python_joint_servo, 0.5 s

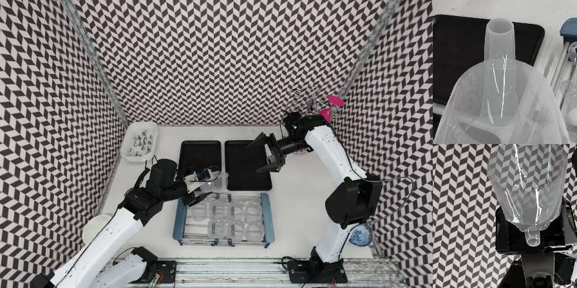R joints 12 107 106 -88 -70 81, 303 -78 297, -19 92 -34, -95 -25 -16, 91. L joints -30 55 49 -28 24 33, 231 94 246, 44 -74 -51, -90 -36 -25, 68. Camera -112 52 887, 63 0 -78, 0 -100 0
right.servo_j([0.206, 1.859, 1.854, -1.538, -1.216, 1.420])
right.gripper.move(0.091)
left.servo_j([-0.526, 0.954, 0.856, -0.491, 0.422, 0.579])
left.gripper.move(0.068)

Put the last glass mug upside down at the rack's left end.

right.servo_j([0.206, 1.860, 1.854, -1.539, -1.216, 1.420])
left.servo_j([-0.708, 1.000, 1.049, -0.977, 0.131, 0.379])
left.gripper.move(0.027)
